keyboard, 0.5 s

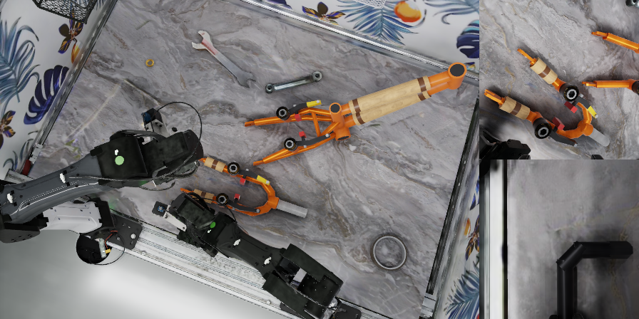R -139 1164 127, -43 89 17, 36 0 93, 11. L -114 936 243, 28 91 31, 85 -39 35, 40. Camera 1181, 0 97 25, 100 0 0

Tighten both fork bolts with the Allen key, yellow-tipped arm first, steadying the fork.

R> d4 r38 k1 e1 j1 x11
